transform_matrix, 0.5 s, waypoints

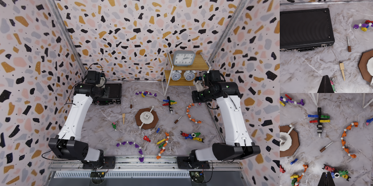R 293 -285 315, 44 5 -90, 8 -100 -2, 0. L 357 276 286, 59 -8 -81, -7 -100 4, 0. Camera -129 62 879, 64 -2 -77, 0 -100 2
right matrix: 0.897 0.079 0.435 0.293 0.063 -0.997 0.052 -0.285 0.438 -0.019 -0.899 0.315; gripper: 0.000
left matrix: 0.806 -0.075 0.587 0.357 -0.036 -0.996 -0.077 0.276 0.590 0.041 -0.806 0.286; gripper: 0.000

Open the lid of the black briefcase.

left matrix: 0.505 -0.020 0.863 0.454 0.008 -1.000 -0.028 0.312 0.863 0.022 -0.505 0.195
